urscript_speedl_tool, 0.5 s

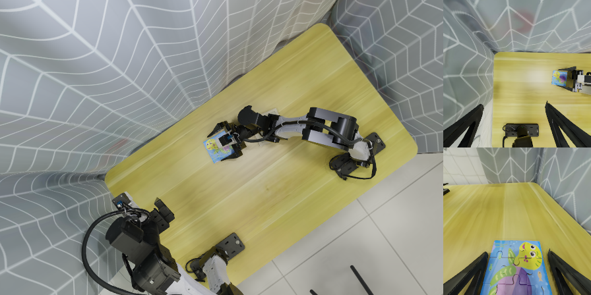R -23 1219 56, -82 36 -45, -48 0 88, 91. L -216 933 -133, -27 88 39, 81 -1 58, 92. Camera 1237, -1 100 5, 100 1 0

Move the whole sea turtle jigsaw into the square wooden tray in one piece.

speedl(in_tool([-0.005, -0.002, -0.002, 0.02, 0.01, 0.01]), a=5) # right
rq_move(0) # right
speedl(in_tool([0.000, 0.000, 0.000, 0.00, 0.00, 0.00]), a=5) # left
rq_move(0) # left
